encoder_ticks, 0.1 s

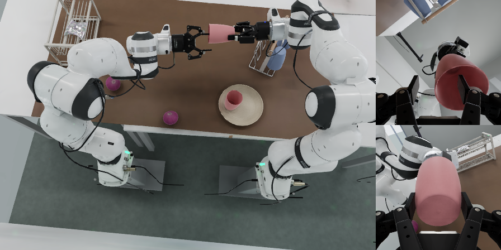R joints -2 1 7 -126 85 93 -102, 483 -100 311, -11 99 -9, 91 6 -41, 65. L joints -14 -3 -17 -136 -115 112 -7, 454 -24 284, 11 -99 3, 81 11 57, 61. Camera -217 21 1193, 31 2 -95, 8 -100 1
2021,2054,2128,618,3017,3102,889,65,1890,2014,1859,501,743,3318,1971,61

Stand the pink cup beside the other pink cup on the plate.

2021,2055,2128,618,3017,3102,889,25,1890,2014,1859,501,743,3318,1971,22
